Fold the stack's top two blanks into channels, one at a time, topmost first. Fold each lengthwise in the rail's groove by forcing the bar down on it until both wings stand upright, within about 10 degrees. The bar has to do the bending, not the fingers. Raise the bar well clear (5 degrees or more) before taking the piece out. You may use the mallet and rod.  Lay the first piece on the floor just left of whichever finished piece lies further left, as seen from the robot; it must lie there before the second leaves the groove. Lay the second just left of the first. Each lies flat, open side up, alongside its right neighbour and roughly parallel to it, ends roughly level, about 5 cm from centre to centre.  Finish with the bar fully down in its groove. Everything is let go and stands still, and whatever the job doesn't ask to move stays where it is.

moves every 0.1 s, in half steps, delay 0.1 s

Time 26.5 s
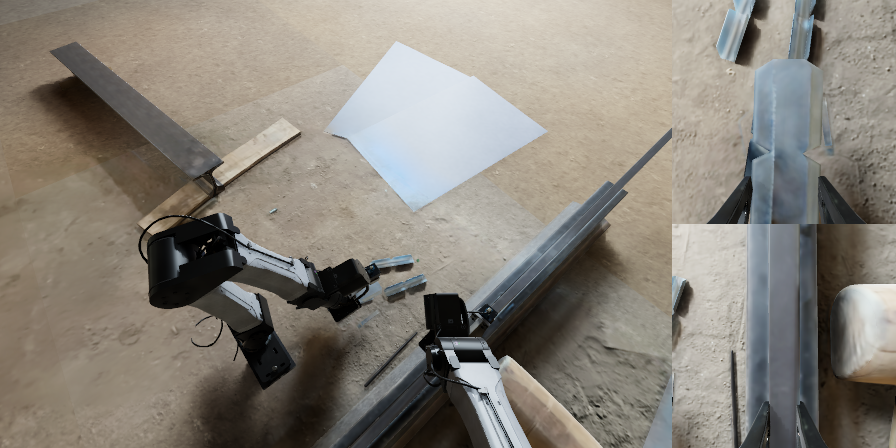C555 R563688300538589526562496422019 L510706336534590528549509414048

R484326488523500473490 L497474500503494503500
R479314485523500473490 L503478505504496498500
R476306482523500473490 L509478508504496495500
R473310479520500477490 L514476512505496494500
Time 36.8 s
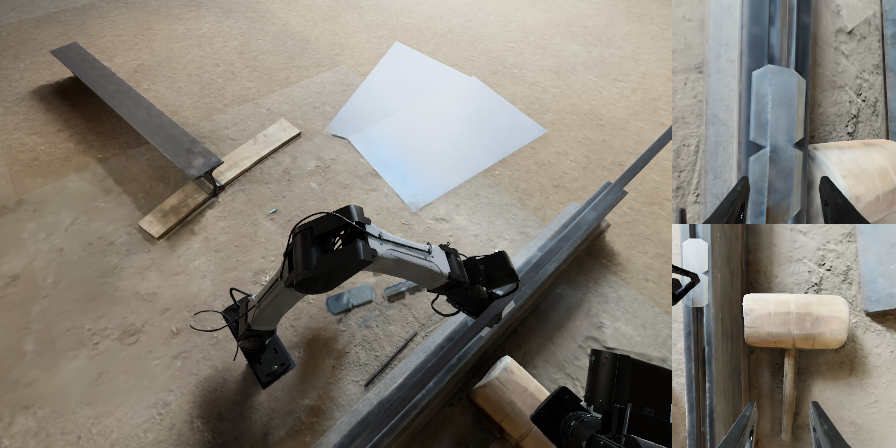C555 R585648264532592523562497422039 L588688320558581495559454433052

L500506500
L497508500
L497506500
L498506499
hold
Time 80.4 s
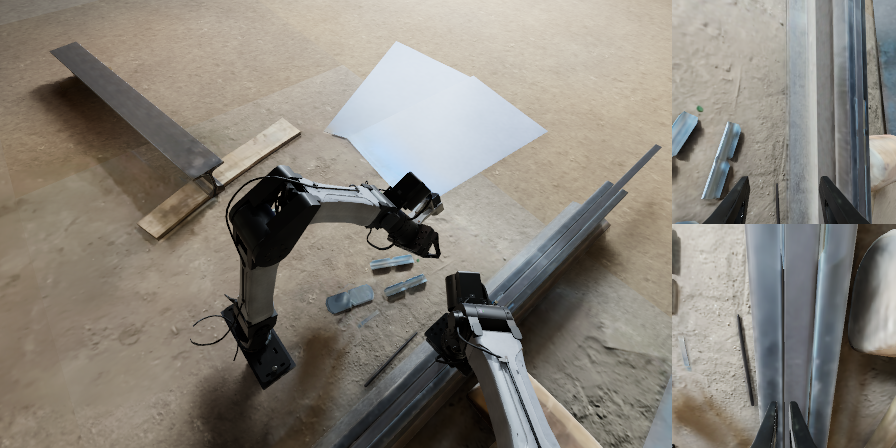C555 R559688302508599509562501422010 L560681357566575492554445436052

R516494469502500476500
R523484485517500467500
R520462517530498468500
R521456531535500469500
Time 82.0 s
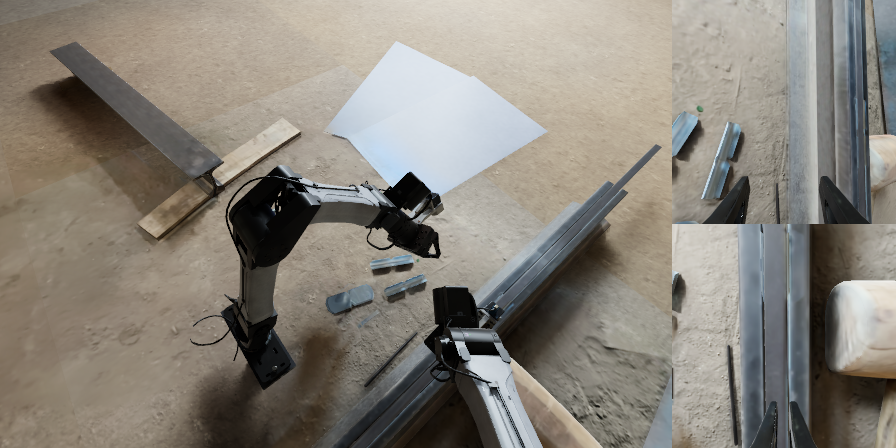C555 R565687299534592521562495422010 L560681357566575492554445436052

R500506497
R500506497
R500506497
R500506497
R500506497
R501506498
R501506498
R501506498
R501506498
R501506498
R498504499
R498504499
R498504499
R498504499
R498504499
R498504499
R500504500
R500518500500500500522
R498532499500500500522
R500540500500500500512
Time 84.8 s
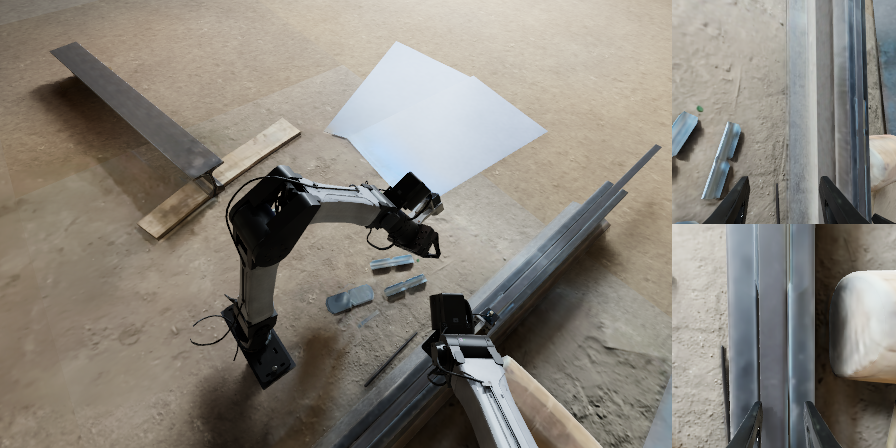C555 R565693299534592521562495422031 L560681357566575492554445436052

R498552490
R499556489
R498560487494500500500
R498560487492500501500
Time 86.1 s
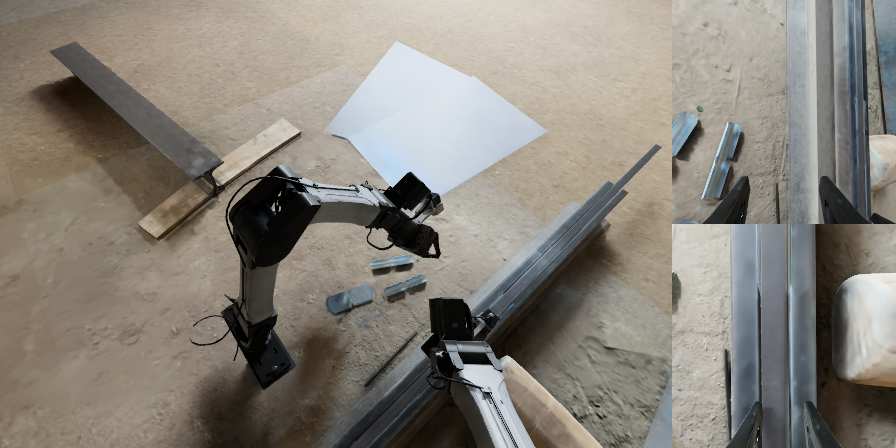C555 R564693299535590525562497422030 L560681357566575492554445436052

R496558486490500502495
R497558485489500504495
R496558483489500504495
R497558482487500502495
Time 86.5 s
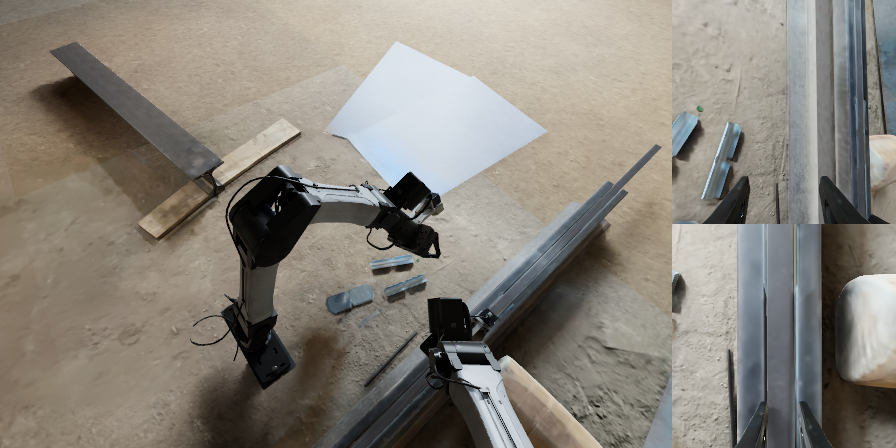C555 R564693300535590526562498422022 L560681357566575492554445436052

R498558480487500502495
R498558480487500502495
R500558479485500503495
R500558479485500503495
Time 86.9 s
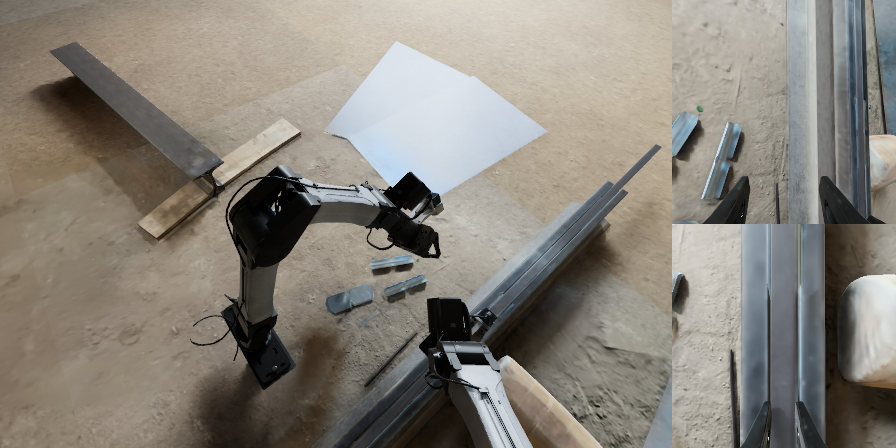C555 R564693300535590527563499422019 L560681357566575492554445436052

R500558479485500503495
R500558479486500504508
R500558479486500504500
R500558479486500504500
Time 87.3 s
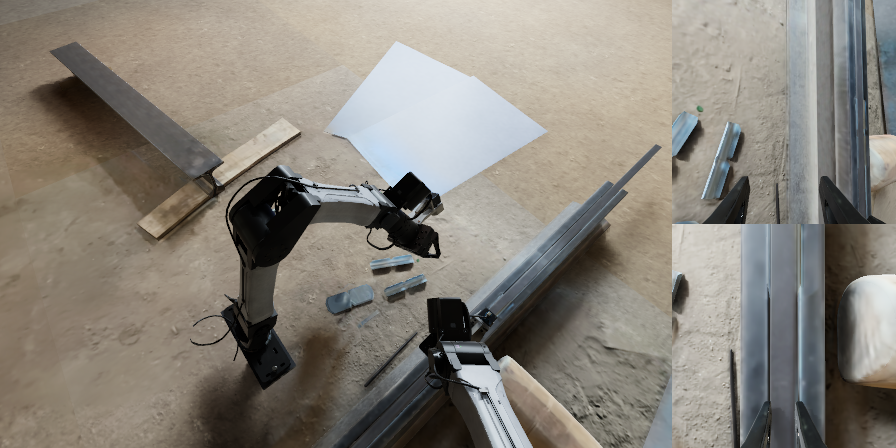C555 R564693300535590526563499422019 L560681357566575492554445436052

R500558479486500504500
R500558479485500503500
R500558479486500504500
R500558479486500504500
R500558479486500504500
R498558480486500504490
R496556483486500504490
R497548485486500504490
R498542487489500504490
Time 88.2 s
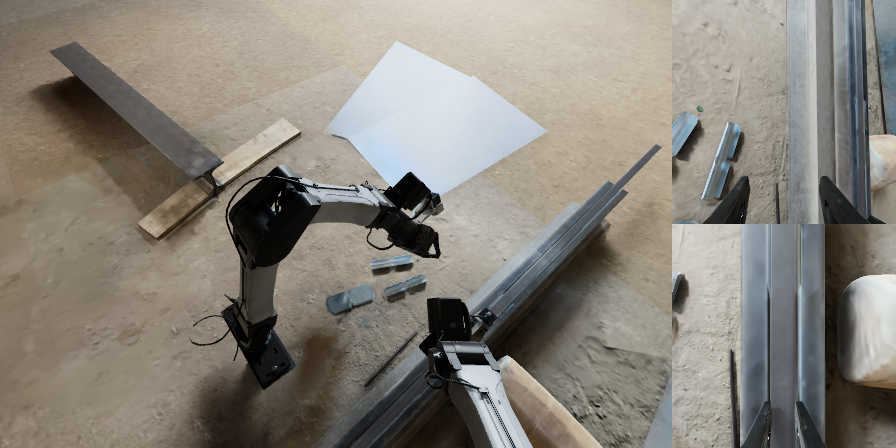C555 R564693300535590526563499422019 L560681357566575492554445436052

R498532487487500502490
R498522490486500504490
R498514493489500504490
R498504493490500502490
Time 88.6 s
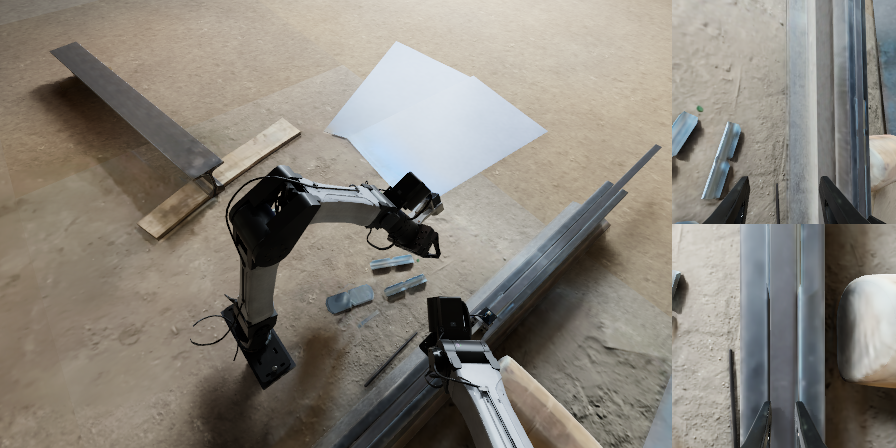C555 R564693300534591525562498422019 L560681357566575492554445436052

R498496493493500499490
R498488496
R501480496497500497490
R501474496498500496490
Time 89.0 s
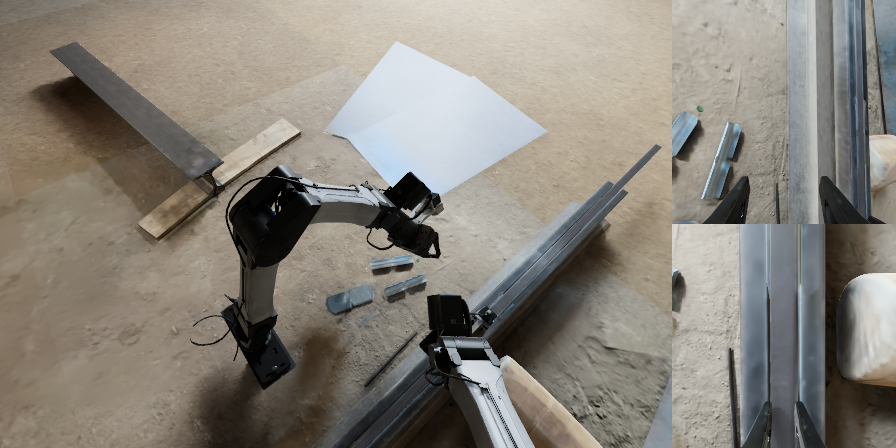C555 R564693300534591523562497422007 L560681357566575492554445436052

R501476496500500494492
R503474503504502495494
R505474504504502495500
R505476504504500495500
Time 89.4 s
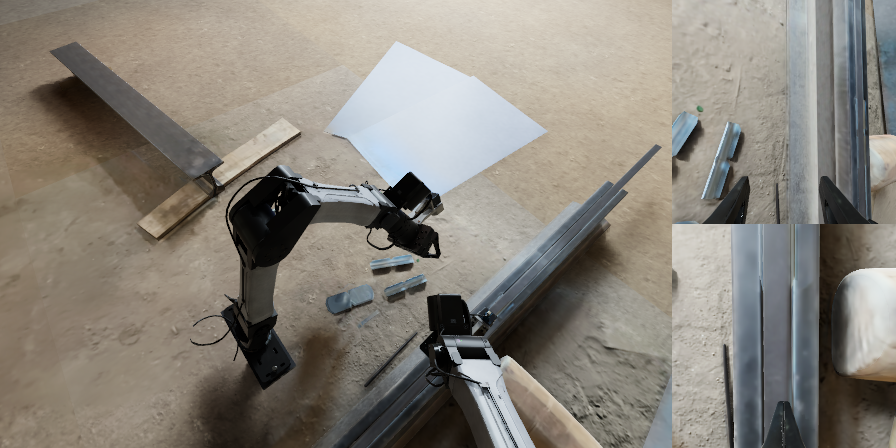C555 R564693299534592521562495422000 L560681357566575492554445436052

R505474504504500495500
R503476505504500495500
R505476507505502497500
R502476510507500495500
R501478511507500498500
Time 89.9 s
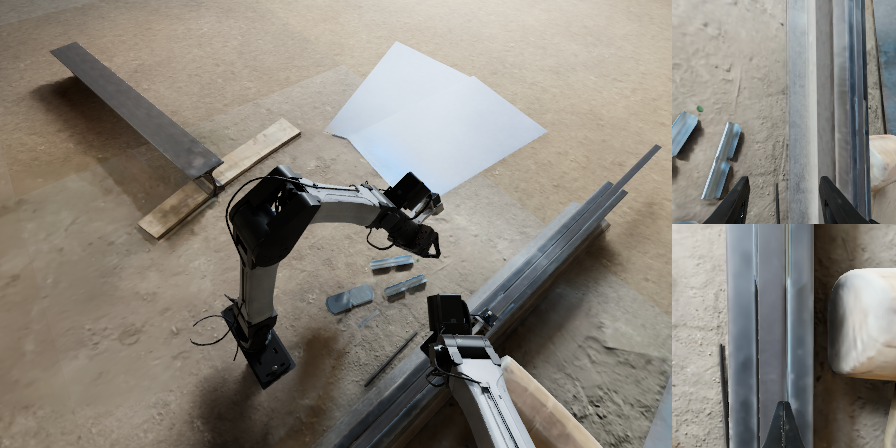C555 R564692298535591520562493422000 L560681357566575492554445436052

R501482508507500498500
R498486509
R499494504
R497500503
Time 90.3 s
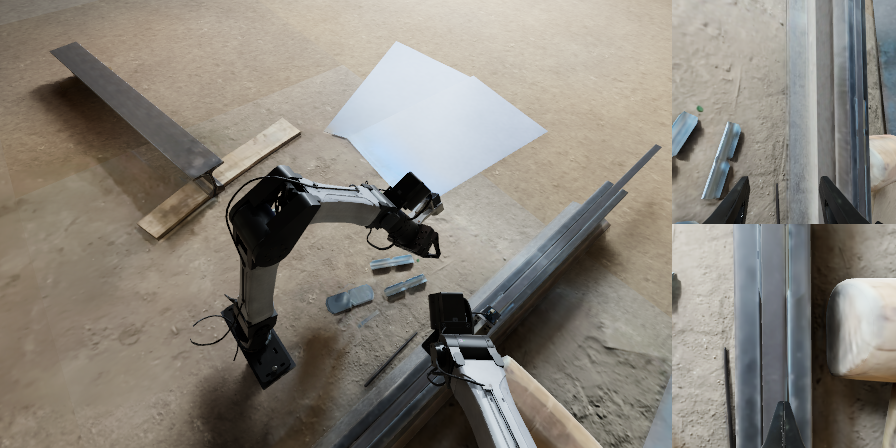C555 R564690299536590522562495422000 L560681357566575492554445436052

R497504503
R499504502
R500504500
R500504500
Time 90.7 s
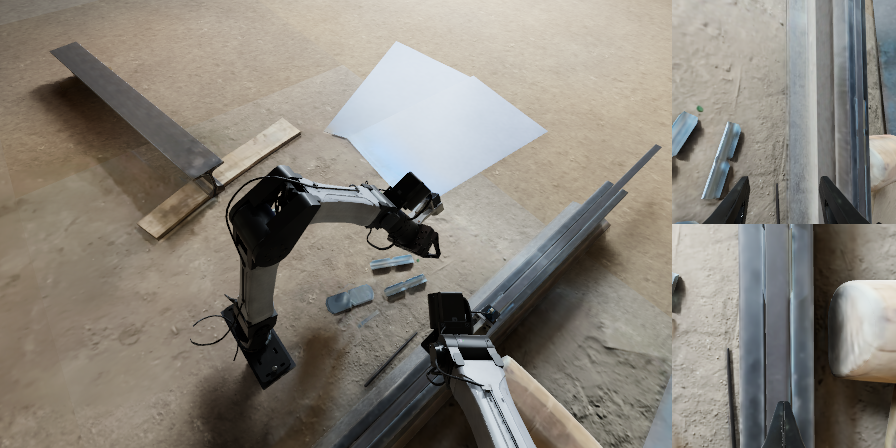C555 R564689300536590523562495422000 L560681357566575492554445436052

R500504497
R500504497
R500504497
R500504497
R500504497
R500504497
R500504497
R500504497
R501496496495500503500
R502488494493500505500
R501486496493500505500
R503486500495500506500
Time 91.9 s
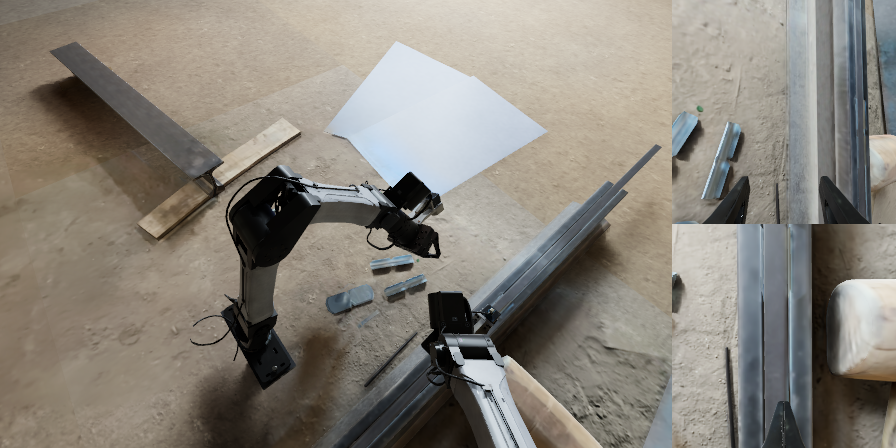C555 R564688299536591522562494422000 L560681357566575492554445436052

R503494500495500506500
R501498498496500505500
hold
hold
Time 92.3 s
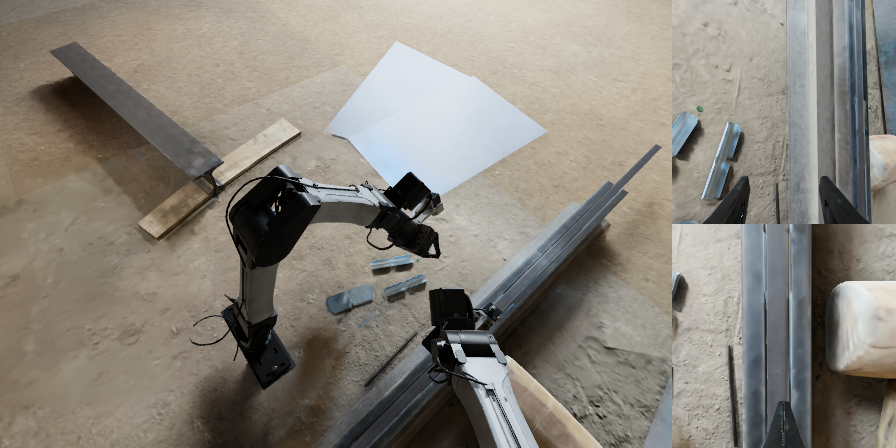C555 R564687299535591521562494422000 L560681357566575492554445436052

hold
hold
R502504501
R503506500
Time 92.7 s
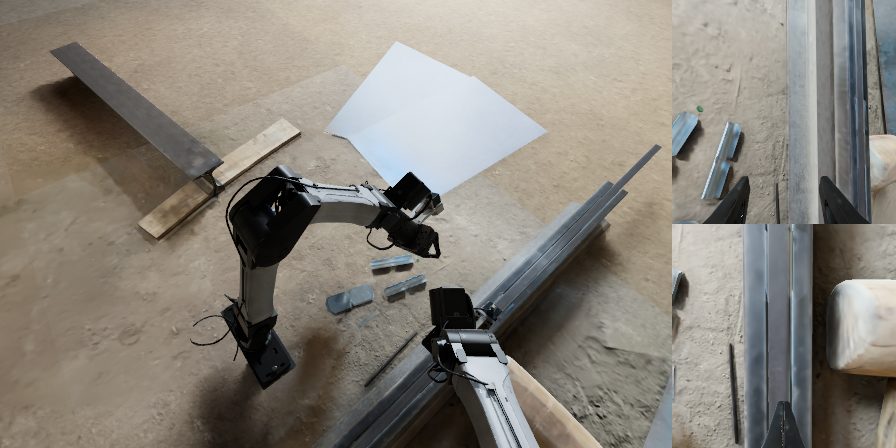C555 R563686299534591522562495422000 L560681357566575492554445436052

R504508498
R503508500
R500508500
R500506500
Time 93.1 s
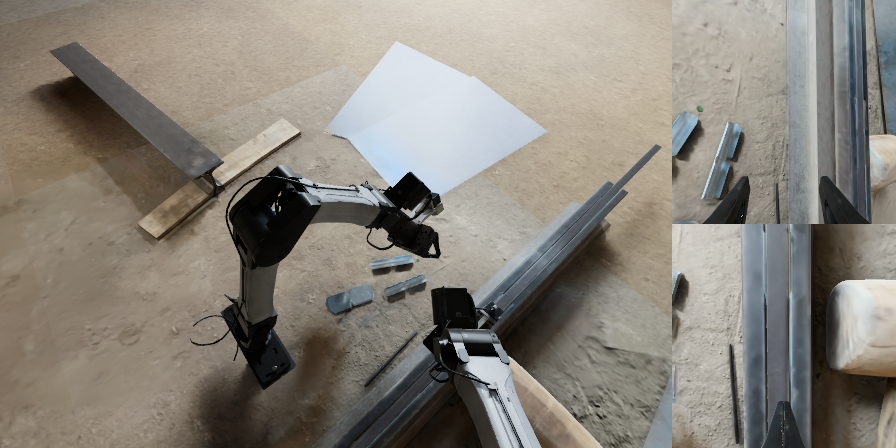C555 R564687299534592521562495422000 L560681357566575492554445436052

R500504500
hold
hold
R500514500500500500533
R500530500500500500533
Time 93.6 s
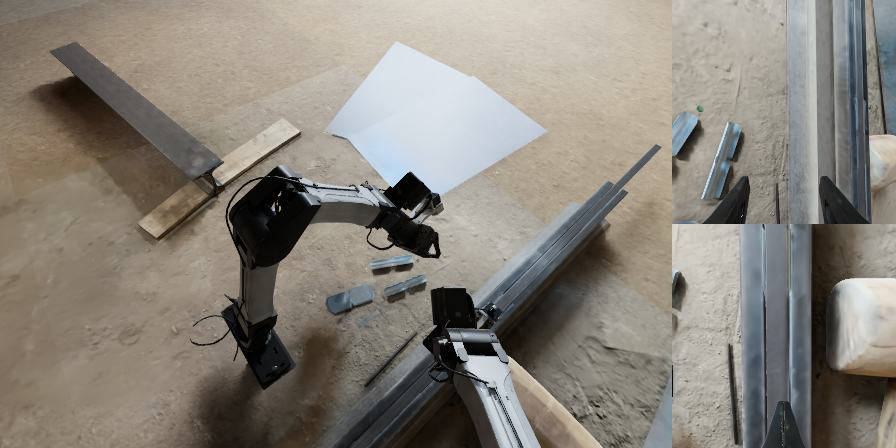C555 R564687299534592521562495422010 L560681357566575492554445436052

R500536500500500500521
R498542496
R500536494
R500526494
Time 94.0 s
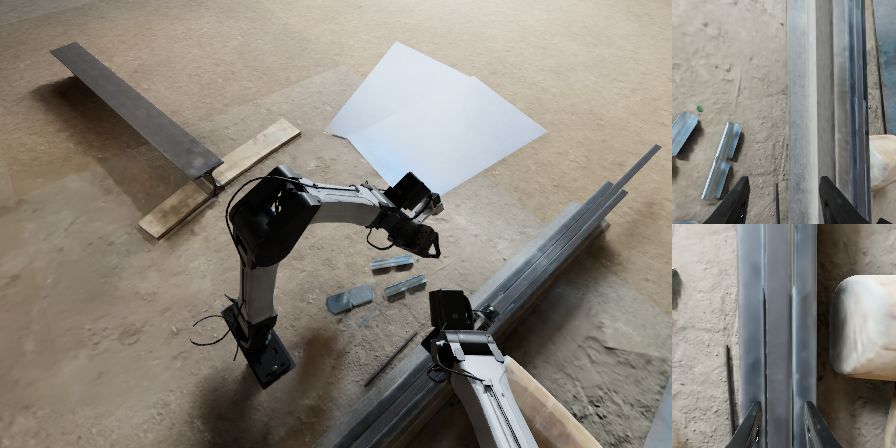C555 R564692299534592520562494422032 L560681357566575492554445436052

R500522497
R500522497
R498530493
R499536489
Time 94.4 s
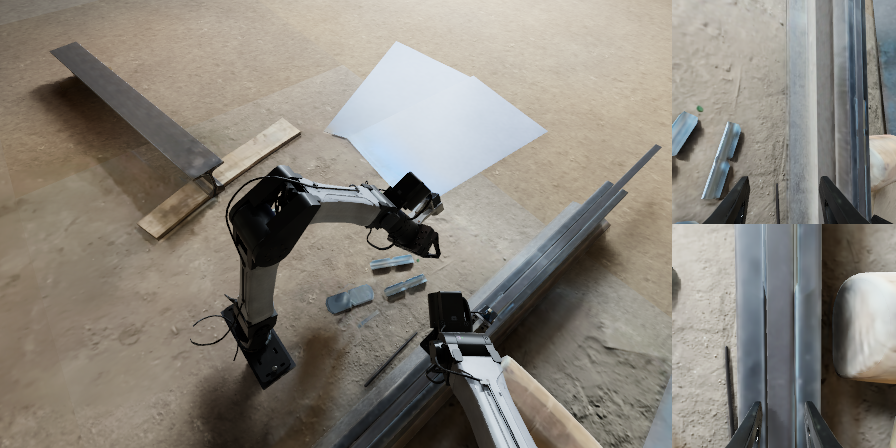C555 R564693300534592521562495422032 L560681357566575492554445436052

R499542486
R498550480
R498554477494500500500
R498558475492500501500
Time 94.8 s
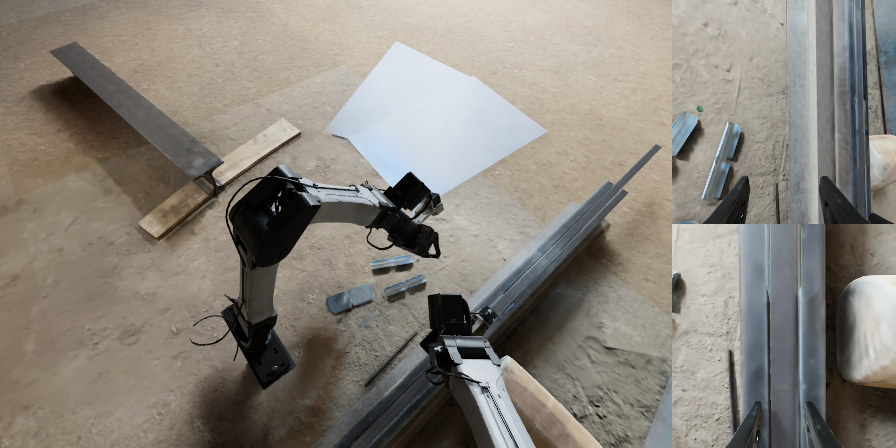C555 R564693301535590525562498422032 L560681357566575492554445436052

R497558473490500502500
R497558473489500504500
R495558472488500505500
R495558472486500504500
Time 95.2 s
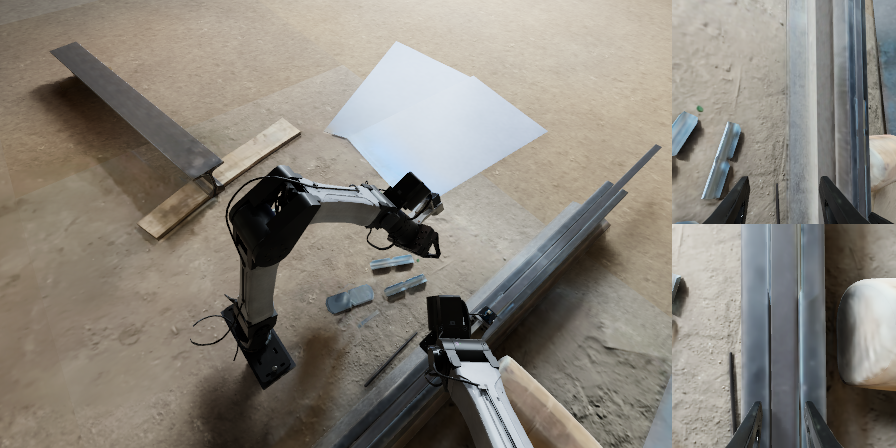C555 R564693301536590526562498422032 L560681357566575492554445436052

R495558472486500504500
R495558472486500504500
R495558472486500504500
R495558472486500504500
R495558472486500504495
R495558472486500504495
R495558472488500505495
R494558471486500507495
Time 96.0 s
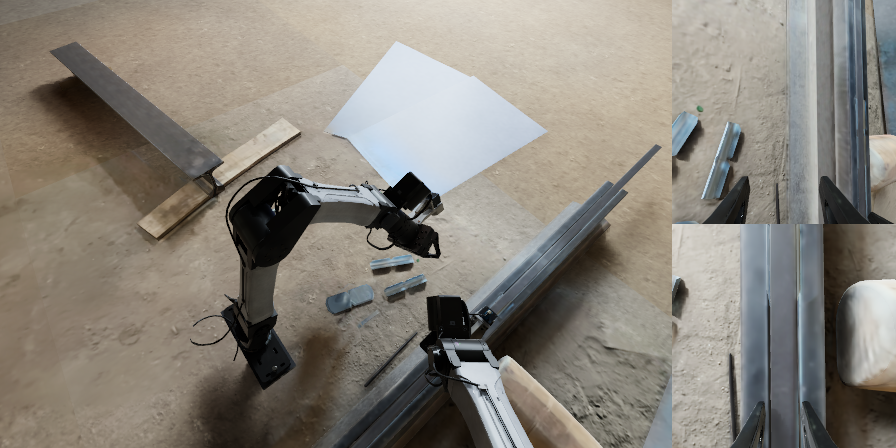C555 R564693301536589526562498421027 L560681357566575492554445436052

R492558472486498507495
R494558471486498507495
R492558469485498505495
R492556469484500507495
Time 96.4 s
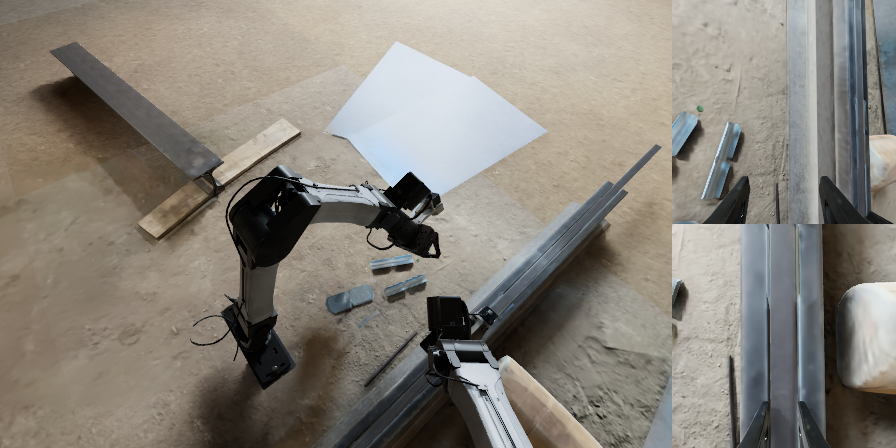C555 R565693301537589527562498422020 L560681357566575492554445436052

R492558469484500507495
R491556471484500507495
R492556469484500507495
R492556469484500507495
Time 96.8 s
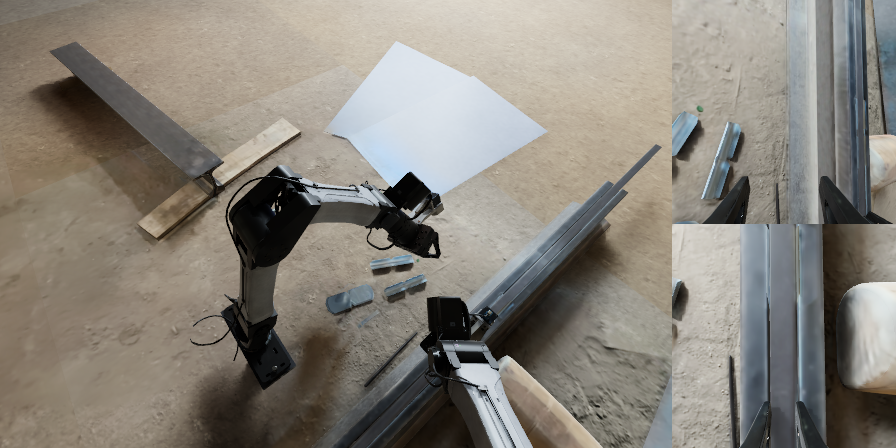C555 R565693301537589527562498421019 L560681357566575492554445436052

R491556471484500507508
R492556469484500507500
R492556469484500507500
R492556469484500507500
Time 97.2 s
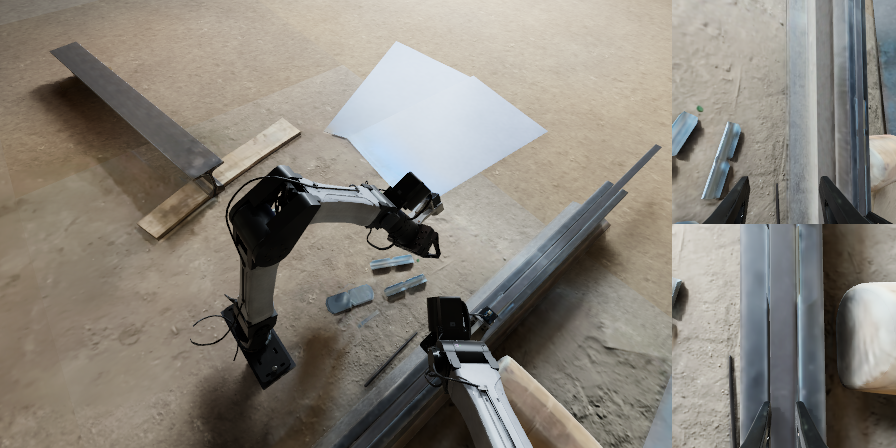C555 R565693301537589527562498421019 L560681357566575492554445436052

R492556469484500507500
R492556469484500507500
R492556469484500507500
R492556469484500507500
R489554472485500508490
R488554474485500508490
R488546477485500508490
R490538478485498508490
R490530481485498508490
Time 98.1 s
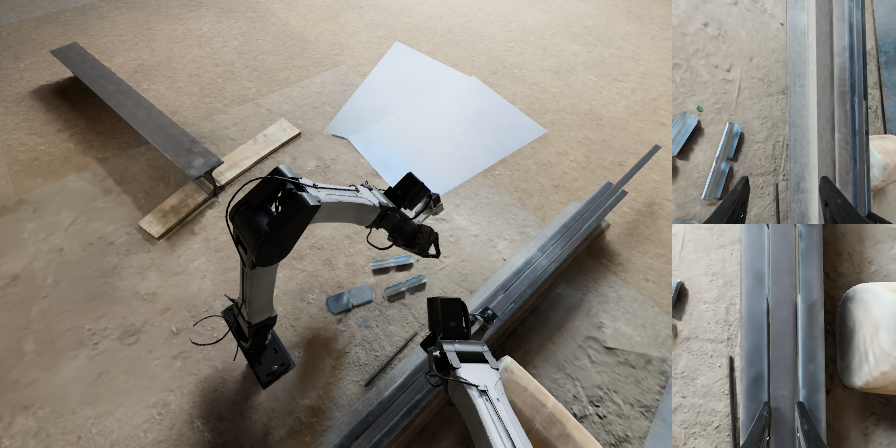C555 R565693301537589527562498421019 L560681357566575492554445436052

R489520482485498508490
R490510484486500507490
R489502485488500505490
R490494487492500503490
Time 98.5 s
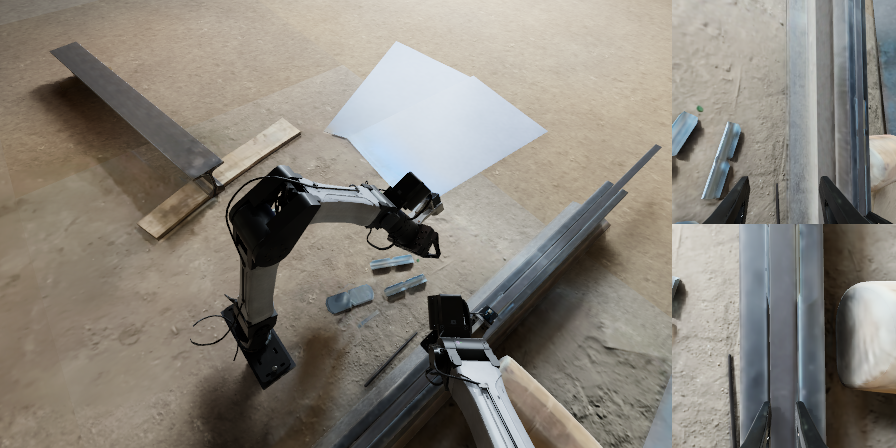C555 R565693301536590525562497421019 L560681357566575492554445436052

R489486488493498502490
R492478488494498500490
R492470488496500499490
R495470488
R495472488
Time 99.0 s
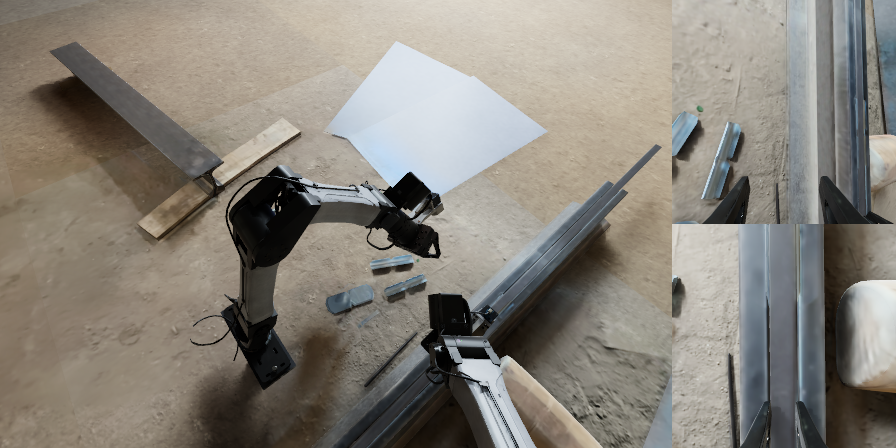C555 R565693301536590525562497421019 L560681357566575492554445436052

R495472488
R495472488
R495472488
R495472488
R495474488
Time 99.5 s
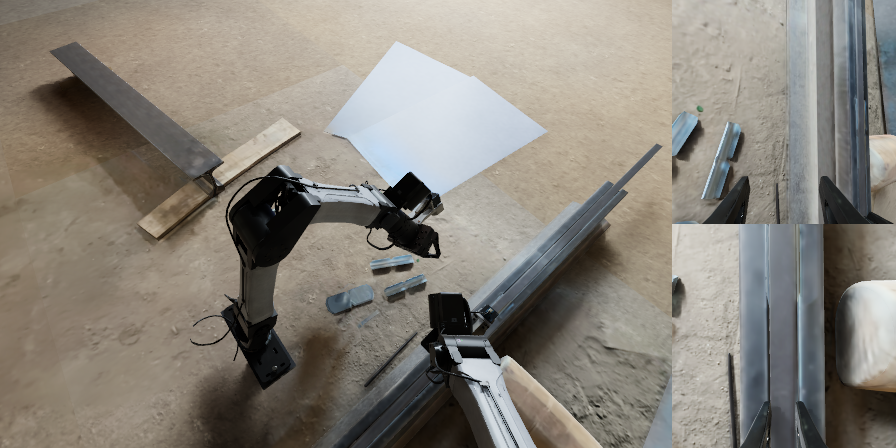C555 R565693301536590524562497421019 L560681357566575492554445436052

R495478488
R495482488
R495486488
R495488488
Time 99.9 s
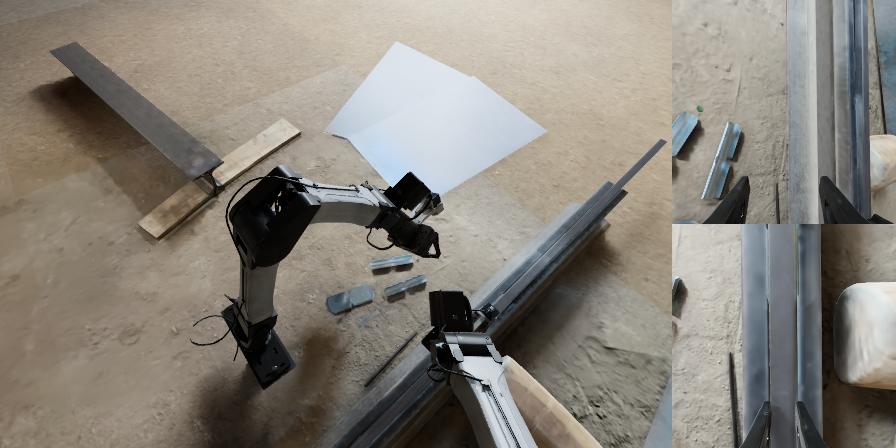C555 R565691301536590524562496421019 L560681357566575492554445436052

R495490488
R495490488
R496500489497500500521
R498510487496500502521
R497516492497500503516
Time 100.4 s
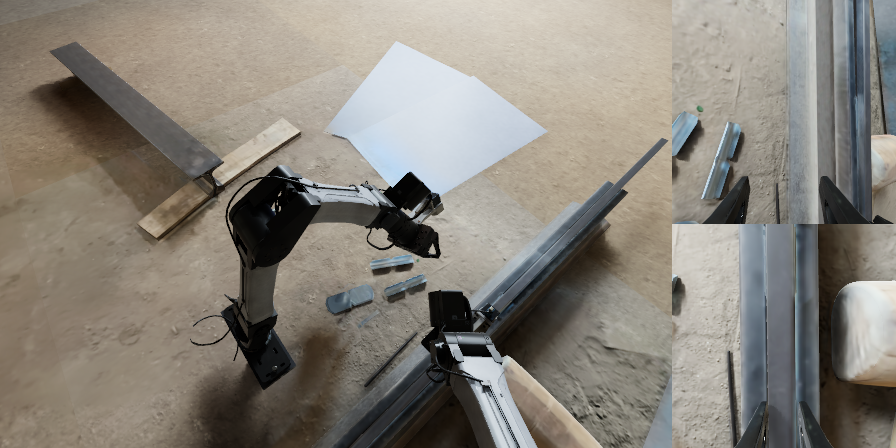C555 R564691298535592519562492422039 L560681357566575492554445436052

R504520511509500502500
R504526517511500502500
R506530518510500501500
R507526519510500501500
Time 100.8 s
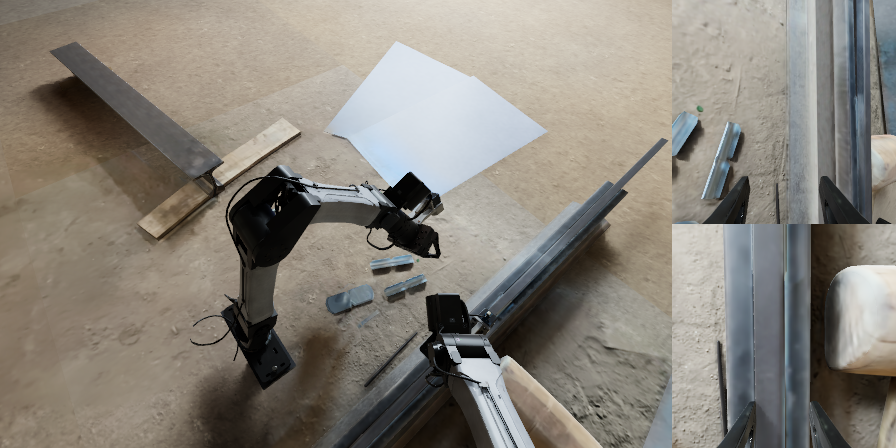C555 R563693297535592518562492422039 L560681357566575492554445436052

R507520519510500501500
R506520518510500501500
R506520518510500501500
R507520519508500499500
R507518519508500499500
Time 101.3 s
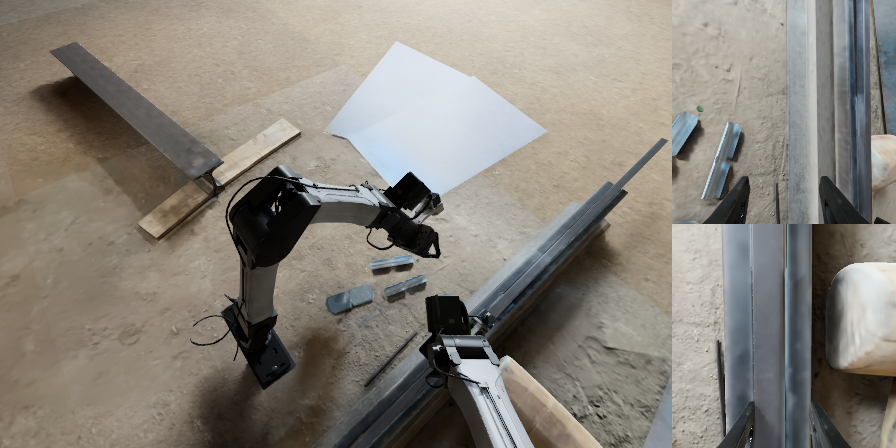C555 R563693297535592518562492422040 L560681357566575492554445436052

R507516519508500499500
R507516519508500499500
R506516518508500499500
R504516520507500501460
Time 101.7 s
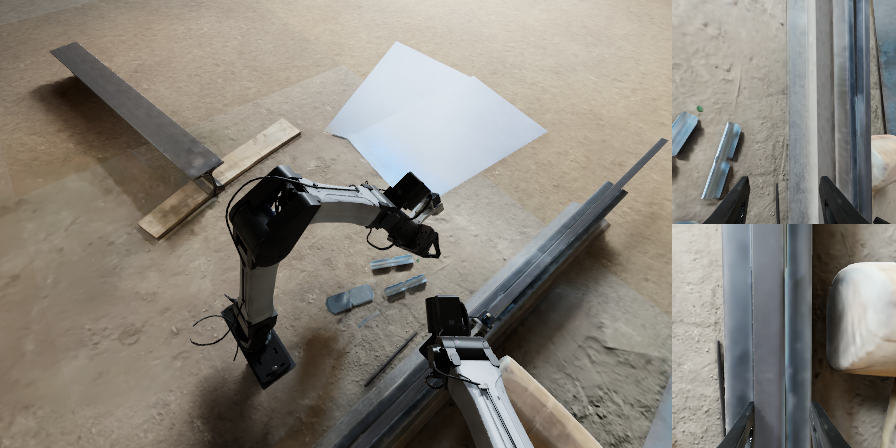C555 R563693297535592519562493422040 L560681357566575492554445436052

R504516520507500501460
R509514508501502498481
R500500500500500500481
R500500500500500500481
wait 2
R500496500503502497490
R500490500505502494490
R500476500508502491490
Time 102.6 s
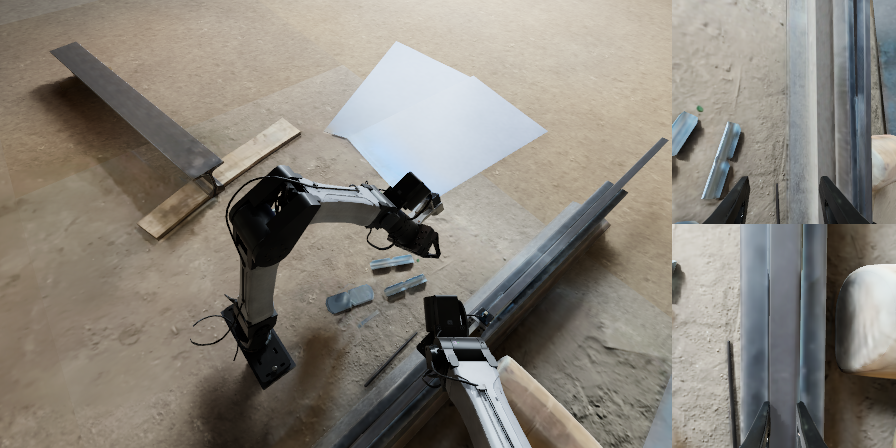C555 R562693299533591523563497422019 L560681357566575492554445436052

R500460500509502489490
R498438499510500485490
R497416497513500482490
R494390498515500479490
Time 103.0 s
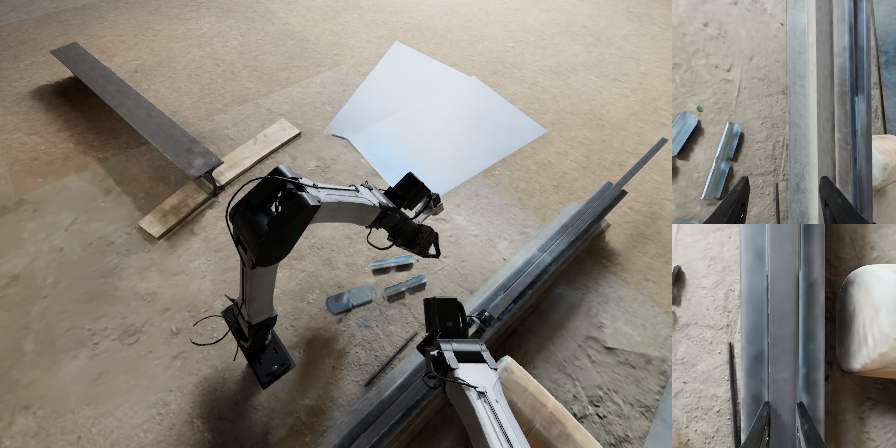C555 R562692299534591524562497422019 L560681357566575492554445436052

R491366495519500474490
R488348492520500470490
R485334490522500469490
R480330486520500470490
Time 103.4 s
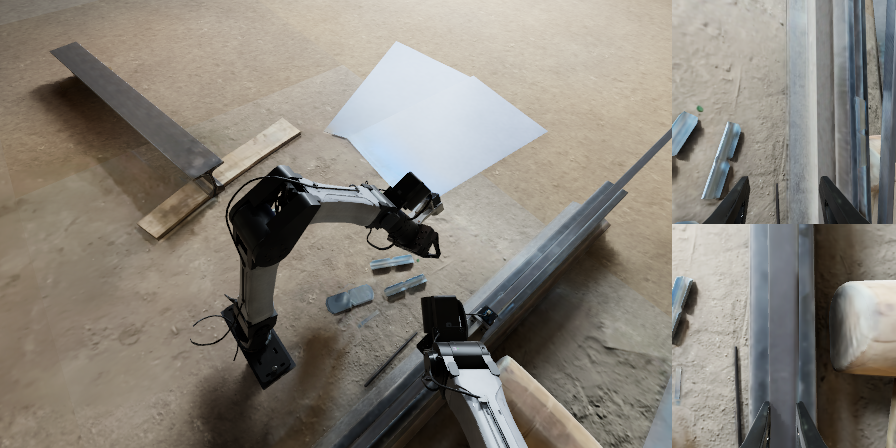C555 R561683299540587529562497422019 L560681357566575492554445436052

R477328483519500472490
R476336482517500477490
R473344482514500483490
R473362482512498489490
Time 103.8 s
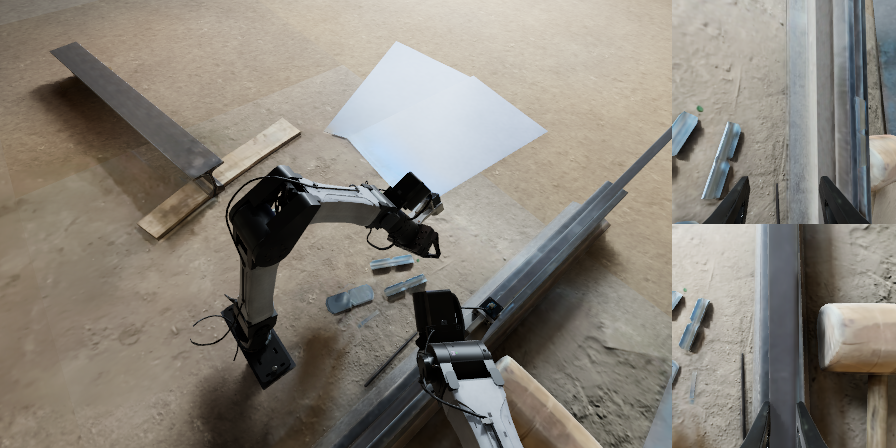C555 R560667298548582532561495421019 L560681357566575492554445436052

R473376482509498492490
R476396485510498495490
R500500500500500500490
R500500500
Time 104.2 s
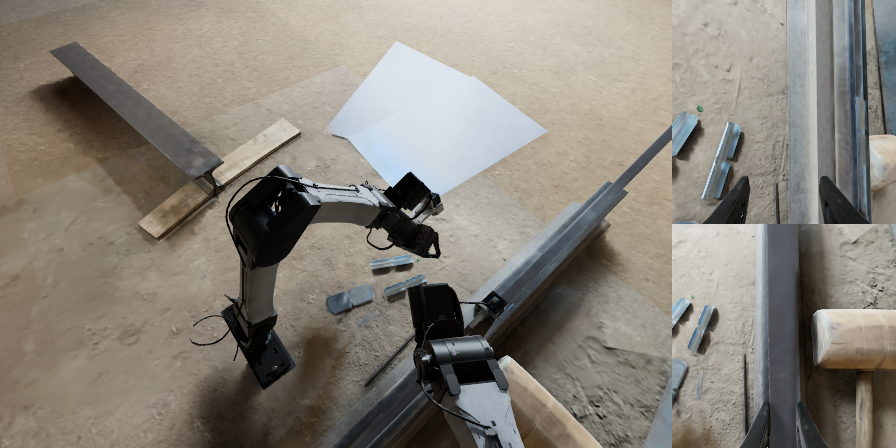C555 R559662297549581532561494421019 L560681357566575492554445436052

hold
hold
R502500501500500500521 L500500500500500500460
R502500501502500501521 L500498500500500500460
R500500503502500501518 L500500500500500500478
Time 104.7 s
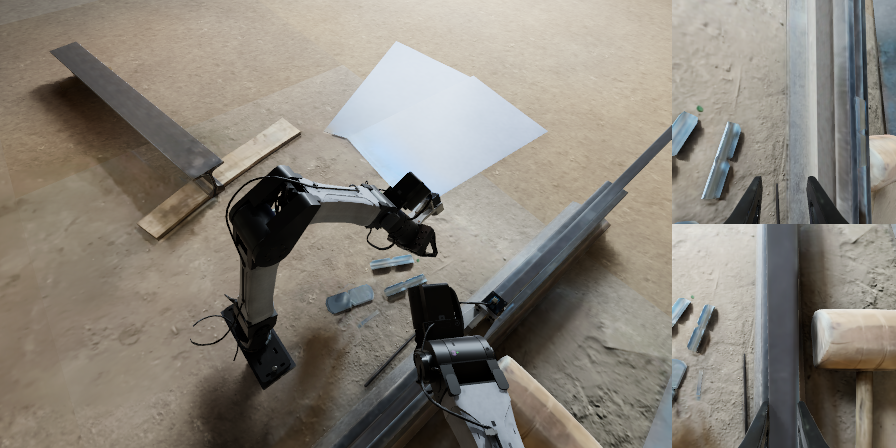C555 R559663296549582530561492421039 L560681357566575492554445436013

R501496508
R501494511506500500500
R501494511506500500500
R499474510
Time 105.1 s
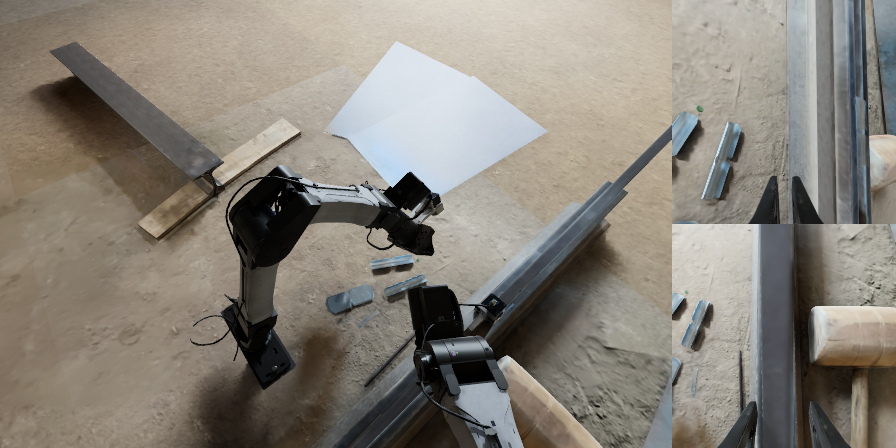C555 R559663296549582530561492421039 L560681357566575492554445436012

R501454508
R506420500
R515398489502500501500
R543424444493500508500
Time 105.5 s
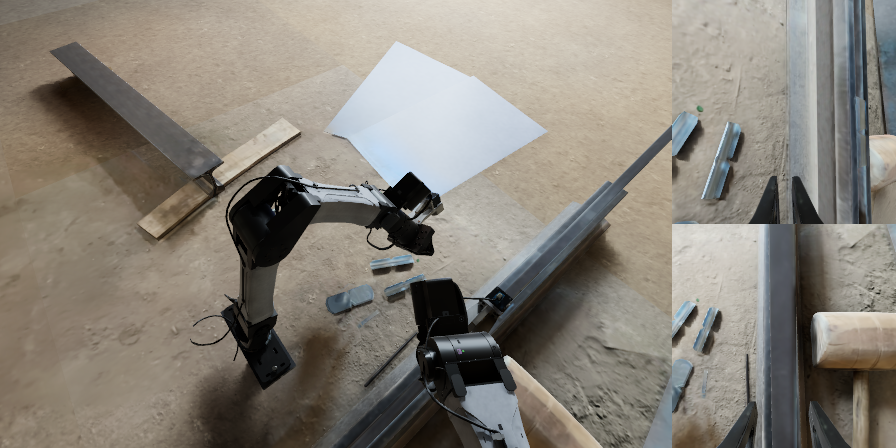C555 R558653298549581534561496421039 L560681357566575492554445436012

R569456404485500514500
R591486373482500518500 L512500484
R589494371483496520500 L524500466498500499500
R570500394486492520500 L543502437497500497500
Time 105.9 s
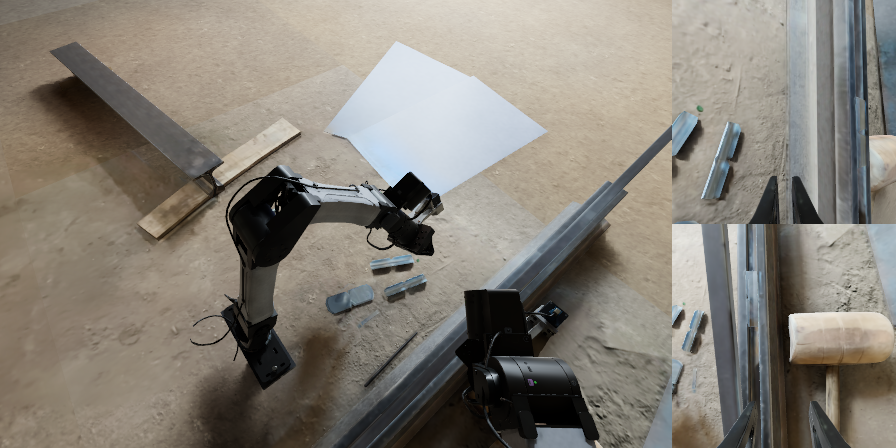C555 R573647281544586527558496418039 L560681356566575492554445436012

R553504414489488519500 L561504410495500496500
R538508435490486515500 L575508391494498495500
R528508445491486513500 L582514386494494495500
R518504460494488510500 L585524389493492496500
